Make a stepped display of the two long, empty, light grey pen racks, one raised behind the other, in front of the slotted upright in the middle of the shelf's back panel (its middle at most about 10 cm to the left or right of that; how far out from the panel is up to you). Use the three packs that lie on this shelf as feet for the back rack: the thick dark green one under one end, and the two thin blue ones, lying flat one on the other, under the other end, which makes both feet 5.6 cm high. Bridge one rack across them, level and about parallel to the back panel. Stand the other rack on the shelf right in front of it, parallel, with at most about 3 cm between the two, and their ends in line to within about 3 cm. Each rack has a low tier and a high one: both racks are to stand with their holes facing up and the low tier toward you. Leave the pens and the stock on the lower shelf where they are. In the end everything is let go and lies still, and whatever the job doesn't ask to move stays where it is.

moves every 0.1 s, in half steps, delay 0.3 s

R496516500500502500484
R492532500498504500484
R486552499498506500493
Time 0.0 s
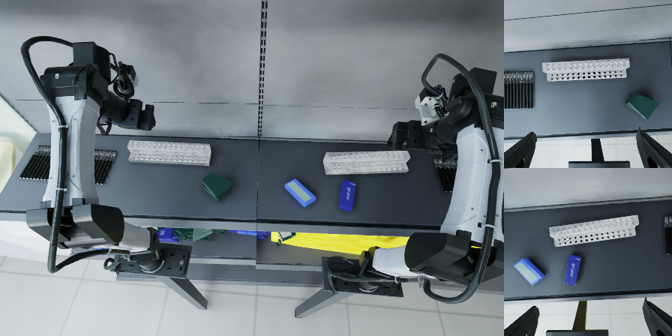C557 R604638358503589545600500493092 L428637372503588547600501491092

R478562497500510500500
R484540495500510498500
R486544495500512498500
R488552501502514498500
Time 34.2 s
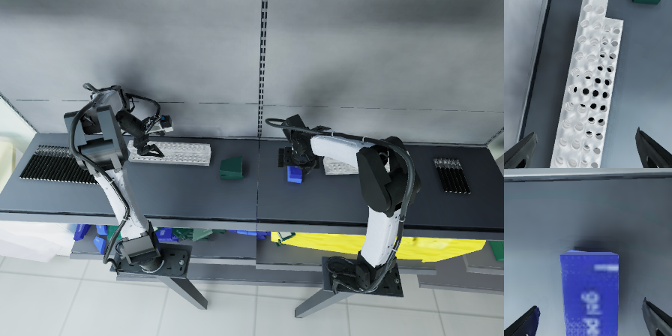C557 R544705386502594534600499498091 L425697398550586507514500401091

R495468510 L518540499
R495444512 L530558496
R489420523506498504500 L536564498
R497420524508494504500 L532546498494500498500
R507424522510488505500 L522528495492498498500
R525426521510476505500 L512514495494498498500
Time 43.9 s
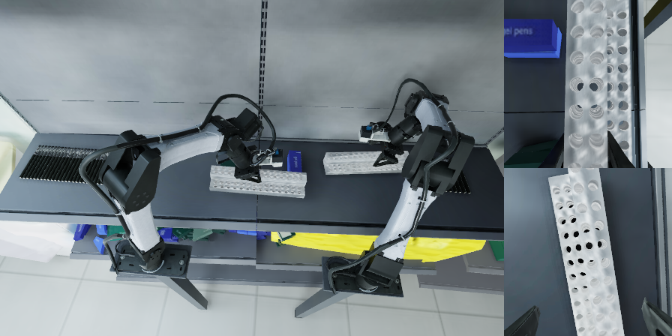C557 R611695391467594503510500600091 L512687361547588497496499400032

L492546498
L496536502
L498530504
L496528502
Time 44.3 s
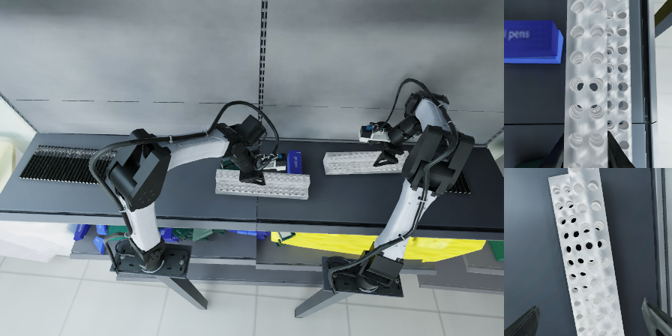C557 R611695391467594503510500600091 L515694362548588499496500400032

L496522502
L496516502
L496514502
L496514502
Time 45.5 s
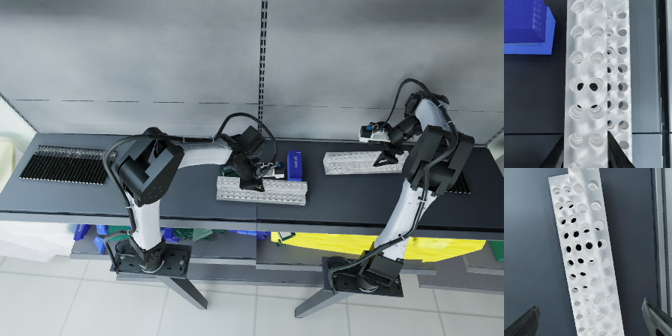C557 R611695391467594503510500600091 L515704362548588498497500400032

L500492502
L500490502
L500492502
L500490502
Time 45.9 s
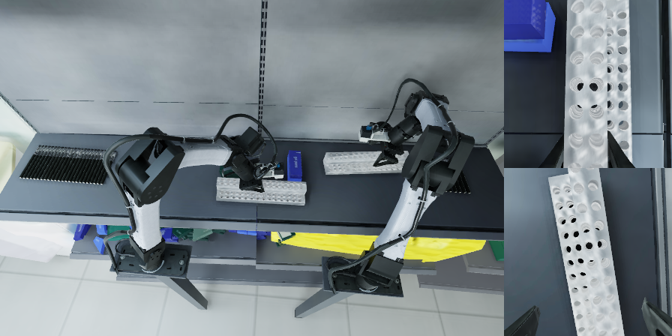C557 R611695391467594503510500600091 L514705362548588499498500400032

L502490502
L502490502
L502490502
L502490502
L502492502
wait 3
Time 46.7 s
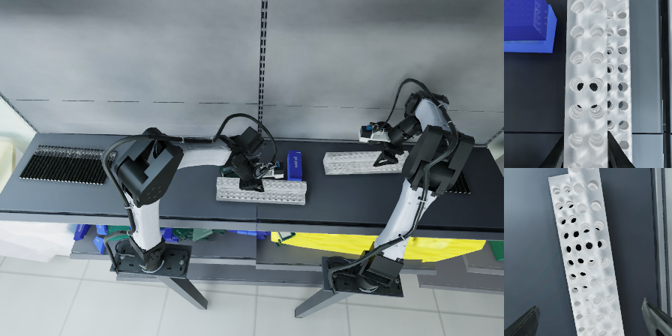C557 R611695391467594503510500600091 L514704363548588500498501400032

R500518502 L502508508
R498534504 L505516512
R498542500 L505520516
R491546488494500502500 L503526514
R489544487494500504500 L501530512
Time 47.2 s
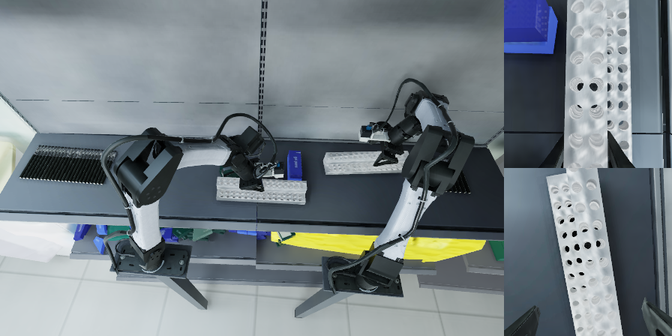C557 R611696392468594505510498600091 L515704363549587500498501400032

R489538487494500502500 L499534512
R489534487494500502500 L497534512
R487532487494500504500 L499532512
R487532487492500504500 L499532512
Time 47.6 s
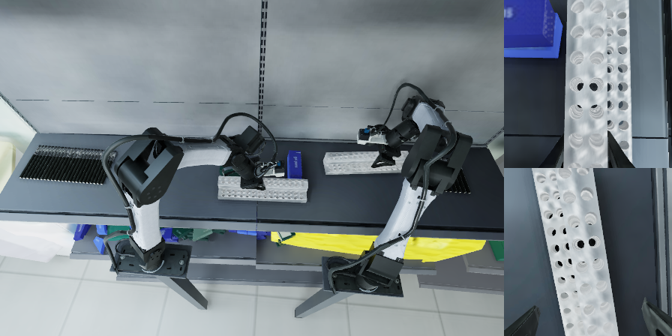C557 R611701393468595506510497599091 L516704364550587501498503400032

R485532487492500504500 L499532510
R485528487494500502500 L499530510
R485522487 L498528508
R485516487494500502500 L498526506
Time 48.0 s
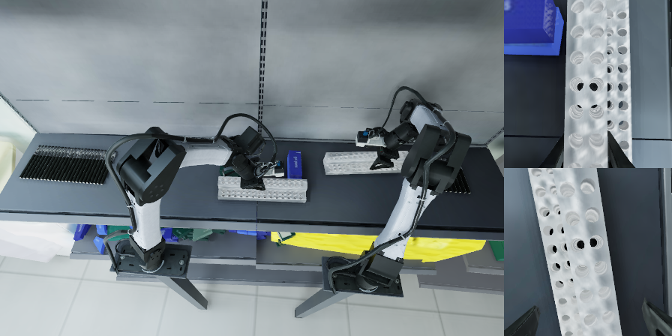C557 R611704393468595506510497599091 L515705365550587501499502400032

R487512489 L498526506
R489510489 L498526506
R489512489 L500520506
R491508490 L500514504
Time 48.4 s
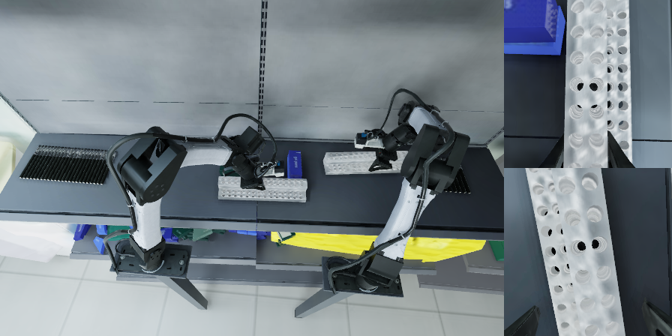C557 R611706393468595506509497600091 L515706365550587501499502400032

R494504494 L498512502
L496512500
L494512498
L494512498
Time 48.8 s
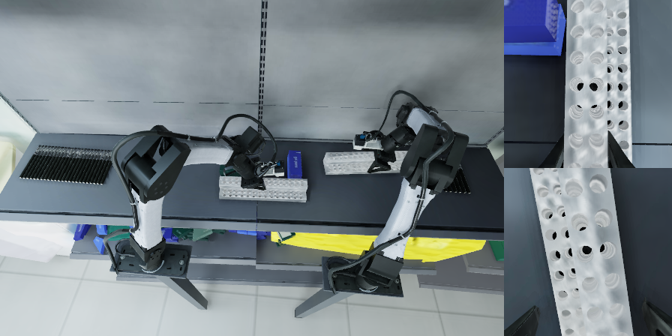C557 R610707392467594504509500600091 L516707366550586500498501400032

L494512498
R500498502502500500460 L494512498500500504540
R500498502502500500460 L494512496500500504540
R500498500500500500460 L494510498500498504535
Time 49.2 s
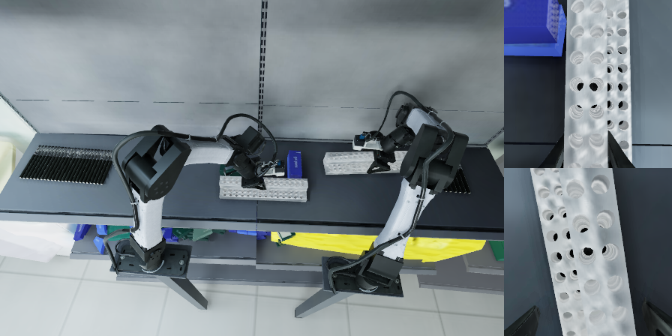C557 R609707391467594503510500600091 L516707366550586500498501400032

R500496498500500502460 L498498498500498500505
R500498500500500500460 L498496496
R500498500500502500469 L498496496
R500498500500502500469 L498496496
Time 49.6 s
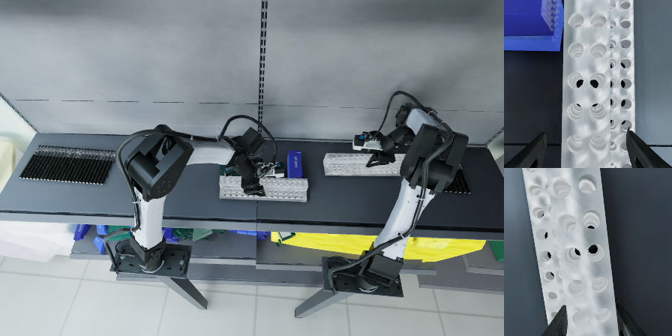C557 R610707392467594504510499600035 L516709366549587500498501400073

R500498500500500500469 L498496496
R500482500 L502480500
R500466500 L506464504
R496436500 L508434506
R499410512506500500490 L517404511506500496500
R491388525514500497490 L517392517509498489500
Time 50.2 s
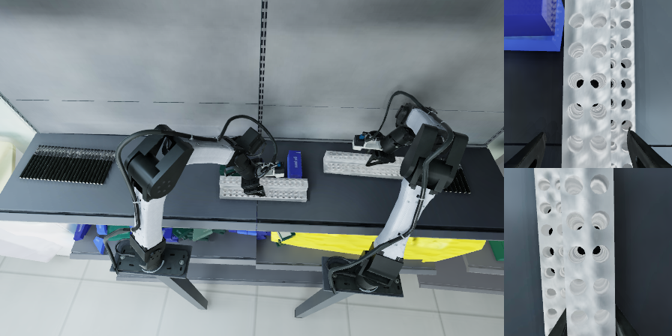C557 R609707391467594503510501600031 L515710366548588499498500400074

R484380529518500495490 L513398519511496487500
R483396523518500495490 L511426513507498490500
R471400524520500495490 L491438513506492494500
R459404518518500495490 L473440512506488494500
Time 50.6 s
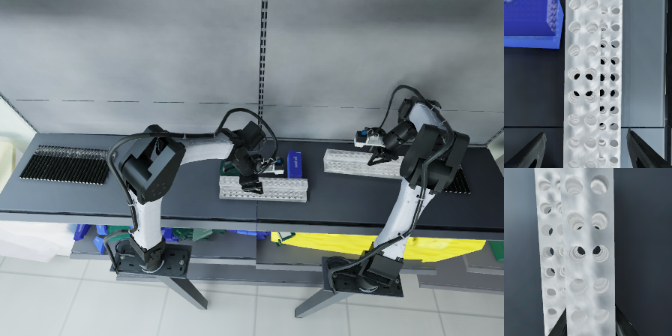C557 R607700388465594496510508599031 L514702365545589498499498400074

R441412516516498497490 L449438513506482494500
R431420514518498497490 L428450506504478496500
R447432515518500497490 L438472500500482500500
R442446509514502499490 L436486496498480500500
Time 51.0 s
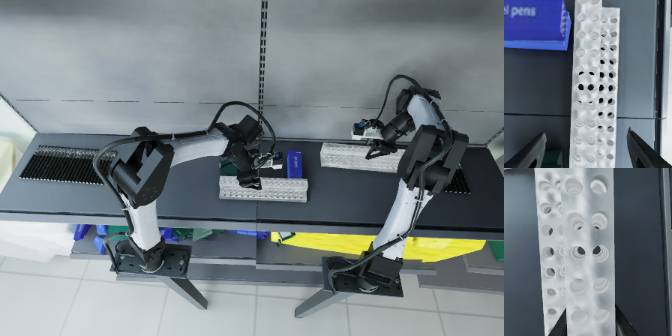C557 R602691389466594497509507599031 L511695366546589501502501400074

R432460502510502499490 L428490496498478500500
R432470500508502502490 L430490498498478500500
R424468497508502502490 L430486502500478500500
R422466499510502501490 L428488498500478500500
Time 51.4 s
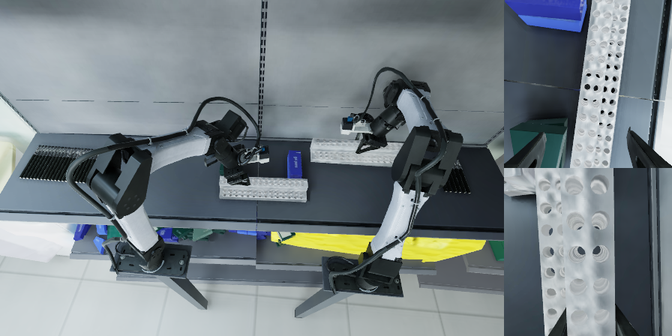C557 R591686390467595499507504600031 L500691366545589507512502401074

R428464500510502501490 L430492498498480500500
R422464499510502501490 L430490498498480500500
R422466499510504501490 L428492498498480502500
R428468498510504501490 L434494498500482502500
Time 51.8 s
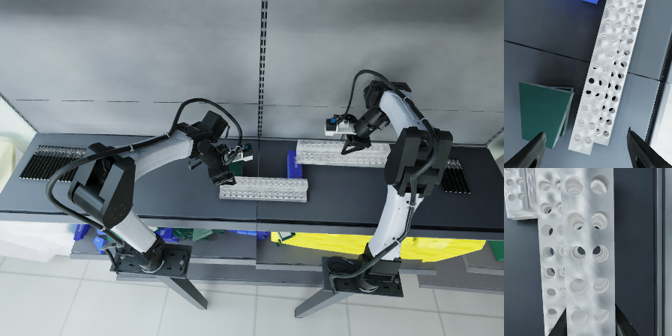C557 R579686389468595498506504600031 L487691367543590512524502403074

R426466498510504501490 L432492500500482500500
R424466501508504502490 L426494498500482500500
R430466500510502501490 L432494498500484500500
R426466502510502501490 L462492496502494500500
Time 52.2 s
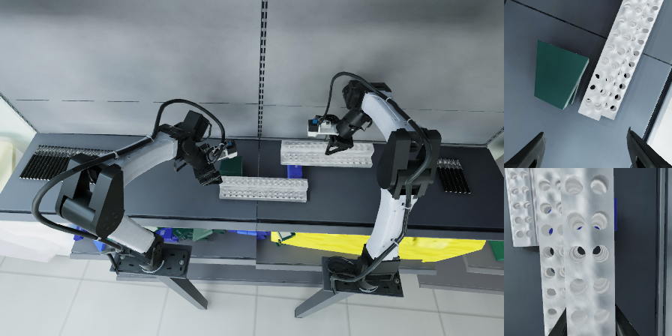C557 R565686388468595498505504600031 L476690367539590516536501407074

R424466506512504501490 L488494495
R432468508510504501490 L498496494
R426468510512504501490 L500496494
R423468515512502501490 L500494496
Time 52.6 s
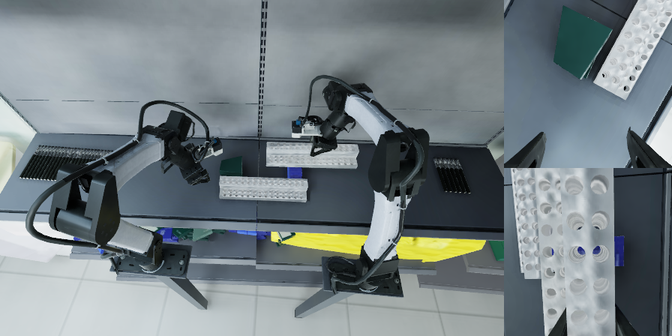C557 R553686386468595497504504600031 L466690368537591520545501411074

R425468520512502503490 L500494496
R421472521512502503490 L500494496
R419482521508504502490 L500496498
R425484520508504502490
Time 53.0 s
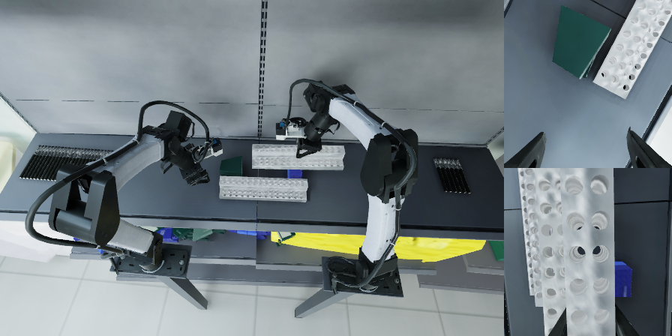C557 R540685384469595497503504600031 L466690367537591520544502410074

R427486518508502504490
R437488518508504504490
R443488521510504503490 L504500498
R449486521510502503490
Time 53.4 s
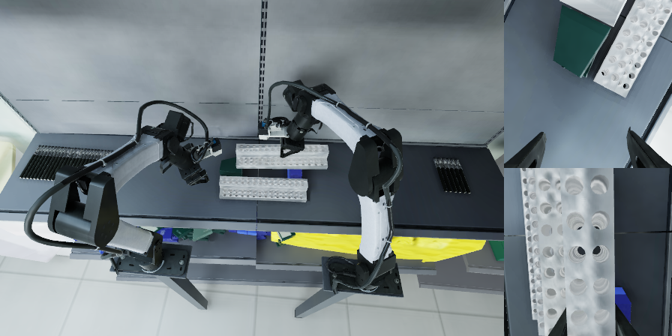C557 R528685384469595498502503600031 L465690367537591520544502410074

R465482522510502503490
R471484524510502503490
R475488524510502503490
R473490524510500503490
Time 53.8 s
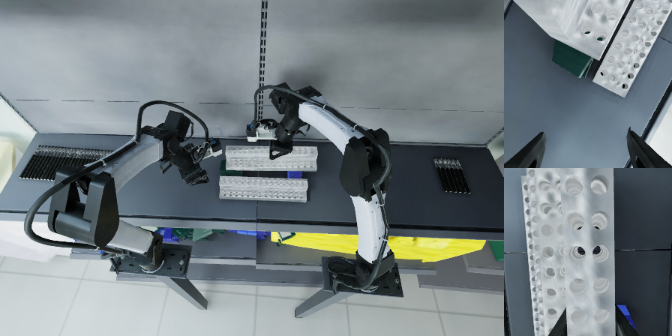C557 R520687383469595497502504600031 L466690367537591520544502410074

R473492522510500503490
R479492521512500503490
R483492523512500503490
R489498519510500503490
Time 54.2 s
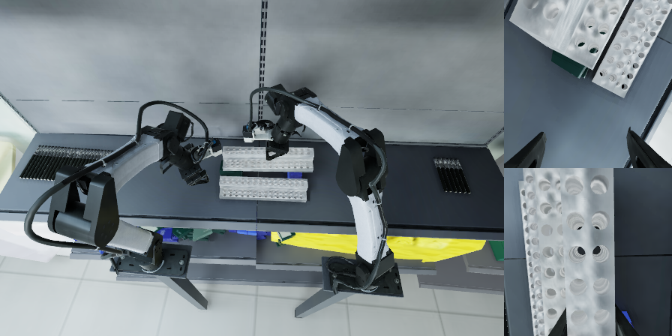C557 R517688383470595497503504600031 L466690367537591519544501410074

R493500514506500502490
R494500508
R496498506
R496498506
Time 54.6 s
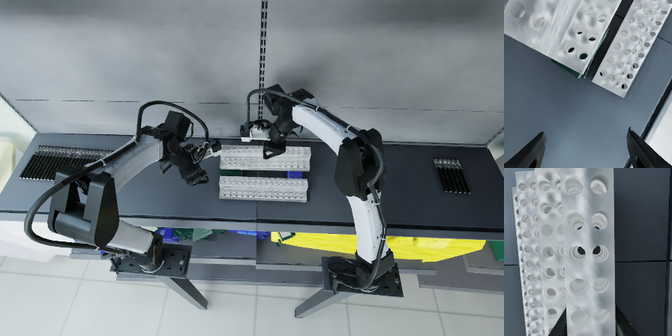C557 R515689385468595500503501600031 L466690367537591519544501410074

R496498506
R496498506
R496498506
R496496506
R496494506
R496492506
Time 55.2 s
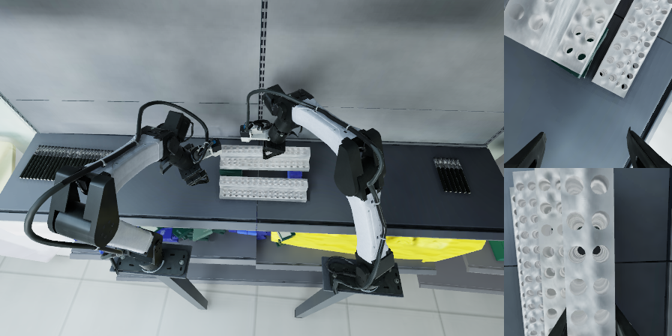C557 R515689385469595500504501600031 L466690367537591519544501410074

R496492506
R496492506
R496492506
R498494506
R498496504
hold
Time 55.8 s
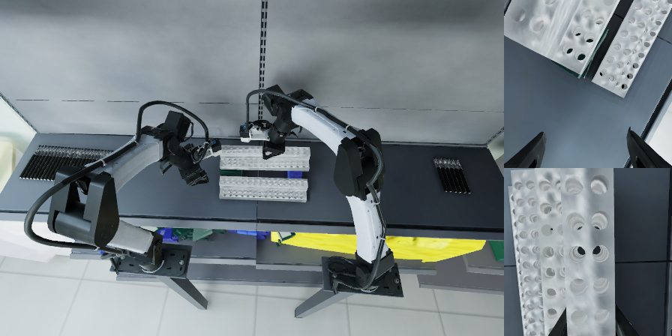C557 R515689385469595501503500600031 L466690367537591519544501410074

hold
hold
hold
R502508498
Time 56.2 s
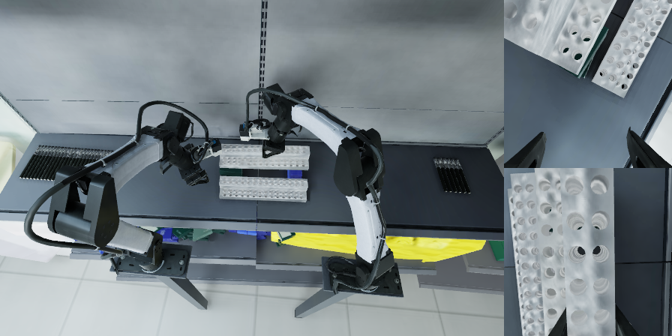C557 R515689386469595502503499600031 L466690367537591519544501410074

R502514496
R504520492
R507526484
R511530481494498496490
R509528483494498496490
R509528481494498496490
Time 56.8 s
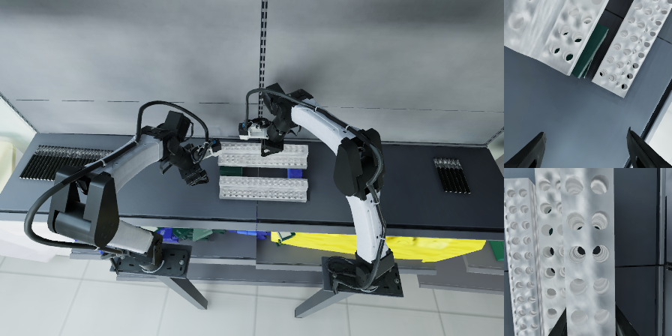C557 R513689388467594504504497600031 L466690367537591519544501410074

R509524483494500496490
R509522481494500496490
R509518481494500496490
R509518481494498496490
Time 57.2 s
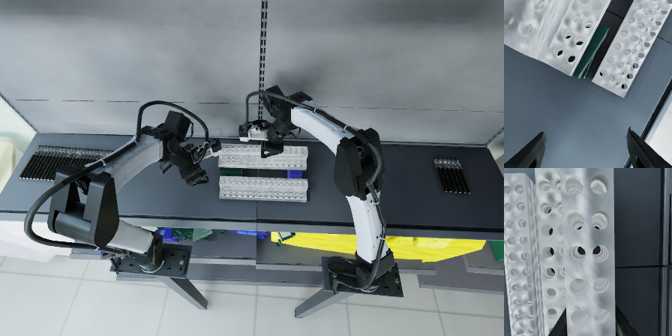C557 R514691388467594504503497600031 L466690367537591519544501410074

R509516483494498496490
R509516483494500496490
R507512486
R505506490
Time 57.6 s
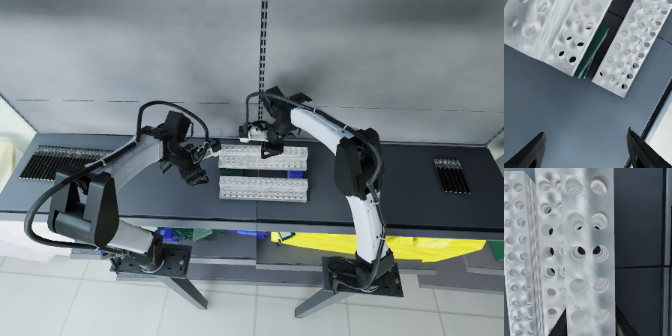C557 R514692387467594504503497600031 L466690367537591519544501410074

R504502494
R504500494
R506500496
R506500496
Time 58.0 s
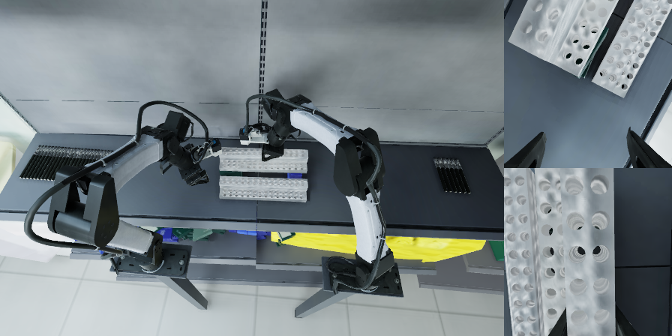C557 R514694386468595502503499600031 L466690367537591519544501410074

R504498498
R504498500
hold
hold
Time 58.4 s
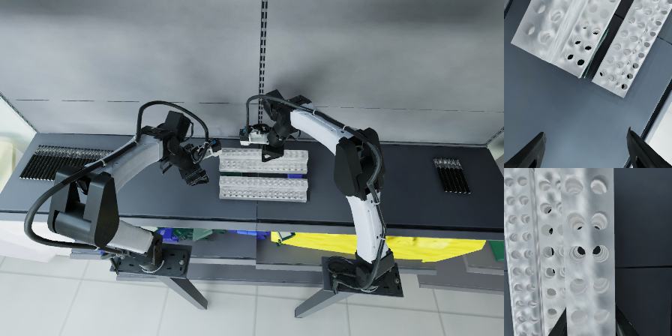C557 R514694385467595501503500600031 L466690367537591519544501410074

R502498500502500500540
R502498502502500500540
R500496500502500500535
R496492502502500504506
R496492502
R496492502
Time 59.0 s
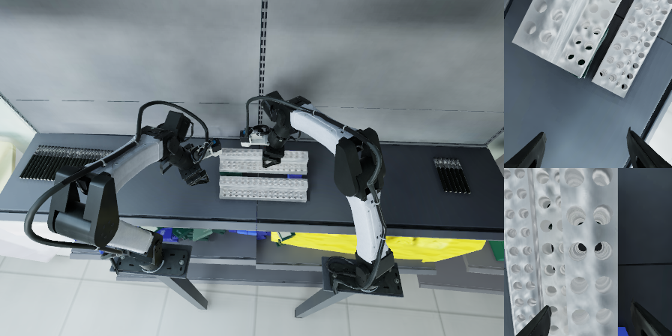C557 R515695385470595501503500600071 L466690367537591519544501410074

R496496502
R496498502
R492484506
R490468509
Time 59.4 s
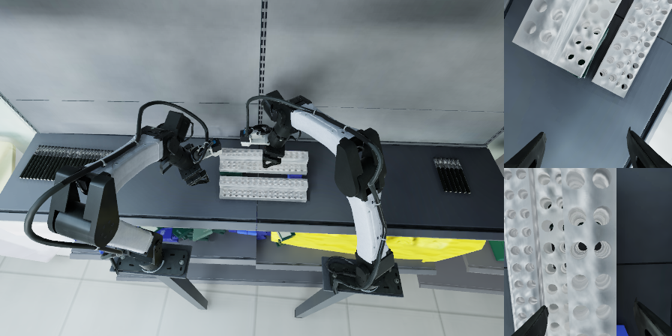C557 R515694385469595502503499600075 L466690367537591519544501410074

R489438511
R483420517
R493432512502502506500
R500450506500506506500
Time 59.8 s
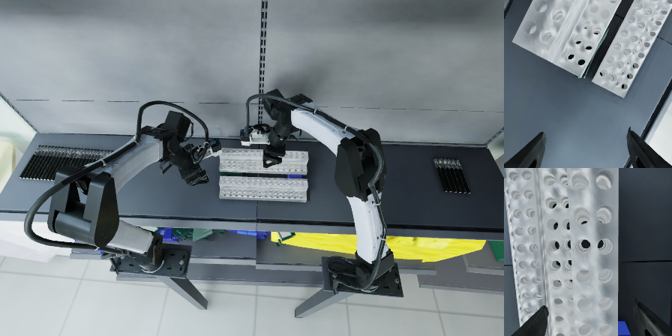C557 R515691384470595501503500600075 L466690367537591519544501410074

R529456488496516508500
R547438481501526512500
R572420470503536518500
R586418465503542520500
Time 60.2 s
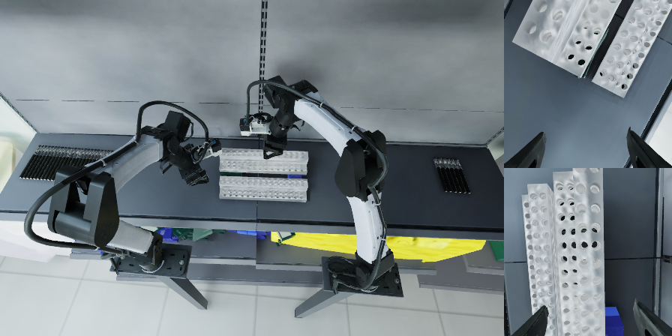C557 R515681384469595502504499600075 L466690367537591519544501410074

R561452476497532514500
R527486490494520508500
R504516502490510503500
R502526502488508501500
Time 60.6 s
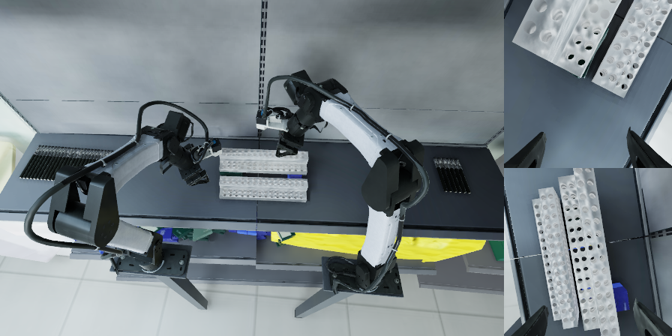C557 R527667379462592512519495598075 L466690367537591519544501410074

R500520504492506500500
R500520504492504500500
R500518506492504498500
R500516506494502498500
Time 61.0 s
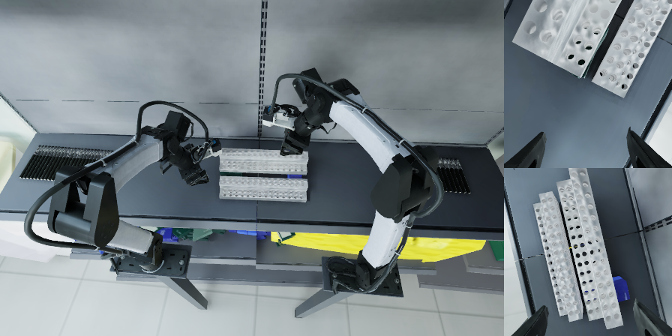C557 R528665378461591514523496597075 L466690367537591519544501410074

R500512506
hold
R500494502
R500494502
